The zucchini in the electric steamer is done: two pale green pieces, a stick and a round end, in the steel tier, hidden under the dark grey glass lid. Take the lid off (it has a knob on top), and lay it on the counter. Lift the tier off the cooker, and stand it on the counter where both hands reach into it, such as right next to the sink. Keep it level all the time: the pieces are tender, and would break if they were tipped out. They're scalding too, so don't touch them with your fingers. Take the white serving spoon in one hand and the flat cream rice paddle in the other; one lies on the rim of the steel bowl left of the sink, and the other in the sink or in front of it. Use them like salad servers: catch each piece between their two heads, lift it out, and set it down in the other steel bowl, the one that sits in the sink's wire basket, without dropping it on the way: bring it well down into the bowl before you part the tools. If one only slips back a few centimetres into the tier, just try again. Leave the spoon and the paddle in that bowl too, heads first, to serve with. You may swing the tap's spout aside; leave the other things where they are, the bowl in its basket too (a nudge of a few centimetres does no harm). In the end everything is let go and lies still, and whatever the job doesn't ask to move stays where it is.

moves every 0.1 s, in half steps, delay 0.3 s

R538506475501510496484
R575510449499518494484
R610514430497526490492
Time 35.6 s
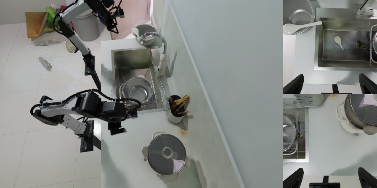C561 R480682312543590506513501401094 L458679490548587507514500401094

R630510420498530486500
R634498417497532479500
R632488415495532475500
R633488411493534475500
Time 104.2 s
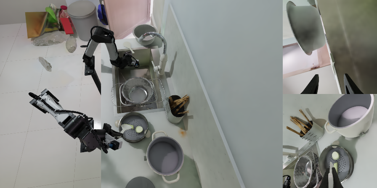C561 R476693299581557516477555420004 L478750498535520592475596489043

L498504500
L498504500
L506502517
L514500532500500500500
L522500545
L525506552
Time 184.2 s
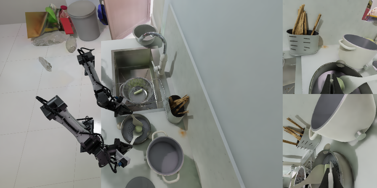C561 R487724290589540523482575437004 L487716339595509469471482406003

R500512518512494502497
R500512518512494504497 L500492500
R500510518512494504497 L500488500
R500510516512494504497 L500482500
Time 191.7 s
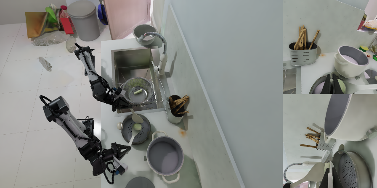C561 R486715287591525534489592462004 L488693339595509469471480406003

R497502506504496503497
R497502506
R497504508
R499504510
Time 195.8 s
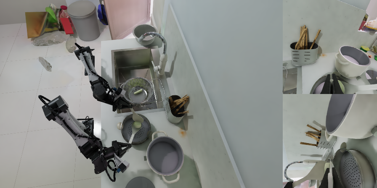C561 R487714290589526537489592461004 L488694340595508471473479406003

R536488563506478499497 L491484582500480500498
R541488570508478499497 L492482590498478500498
R545488574508476501497 L492482592498476500498
R546486577508476501497 L493480596496474497498
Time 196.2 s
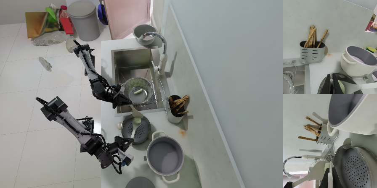C561 R490715299585528545492591459004 L487695348597509478480481404003

R550482577508478499497 L493480600494474497498
R544476546504486497497 L497476582494478497498
R548470547503486494497 L499470587494476497498
R551468553501486494497 L500470591493474495498
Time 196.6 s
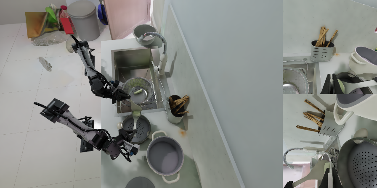C561 R494717313577529557495592460004 L484696358599510486488482402003

R546472548501488494497 L501474585495476495498
R547476555503486494497 L500474589497476496498
R548476561503486494497 L500474593495474495498
R547478555503486494497 L499474587496476497498
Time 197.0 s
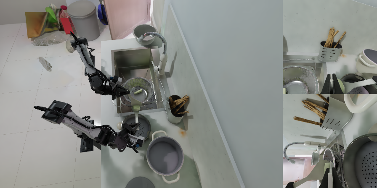C561 R497717323570529565498592461004 L483696366599509494496482402003

R548474561503486494497 L498472591494474497498
R548474565503486494497 L498472593494474497498
R543478554503488494497 L497476582496478497498
R544480560503488494497 L497478584498478498498
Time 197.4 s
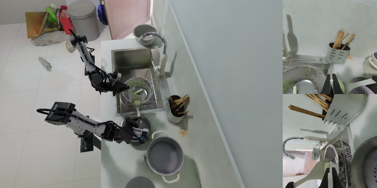C561 R501717332563530572501592461004 L483696375600509502504482402003

R546482565503486494497 L495480586498478498498
R550484579503484494497 L494486594498474498498
R552486583503484494497 L493486596498474498498
R546496577503488494497 L494496588498476498498
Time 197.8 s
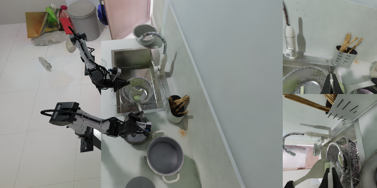C561 R504717342556530577504592462004 L482695383599508510512481403003

R543504572501488494497 L493504582498478498498
R540512564499492494497 L493514572496480497498
R539512558497494492497 L493516566495482495498
R536510547495496489497 L494518558495484495498
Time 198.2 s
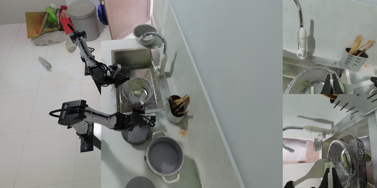C561 R507719354547530583507592462004 L482696393598508519521482404003

R535508539494496487497 L495518550495486495498
R534508531492498485497 L496522542495488495498
R533510527490500483497 L497528536495490495498
R532514520488502482497 L498534530497490496498
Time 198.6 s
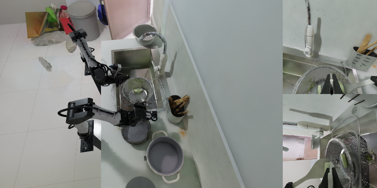C561 R508724362542533585507592461004 L481702398597508525526483405003

R530514516486502482497 L501542526498490498498
R531514512486504482497 L501548524500492500498
R529516512486504484497 L501548524502492500498
R529512510488504486497 L501536524502492500498
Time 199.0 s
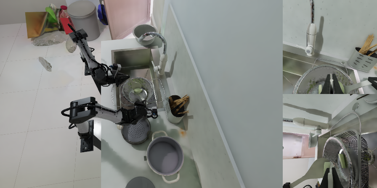C561 R508727365540536584510590458004 L481705400596507526527479406003

R527512512488504486497 L501534524502492500498
R525512511489504489497 L499534524502492500498
R523512511489504490497 L499532524502492500498
R521512511489504490497 L499532524504492501498
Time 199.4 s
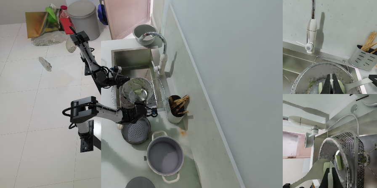C561 R509729366542538583514587453004 L481710400596507526527479406003

R519512511489504492497 L499532524504494501498
R519512509489504492497 L499530524504494501498
R517510508487504494497 L499528524504494503498
R517506508487504494497 L499524522506494503498
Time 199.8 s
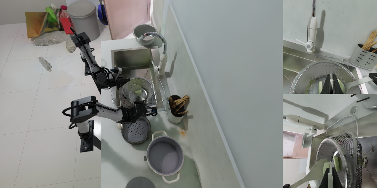C561 R509730367543540581516585450004 L481713401596507526527478406003

R517500508489504494497 L499520522506494503498
R521492507491502493497 L499520522506494503498
R524486505493504491497 L499518522506494503498
R526482505495504489497 L499516522506494503498
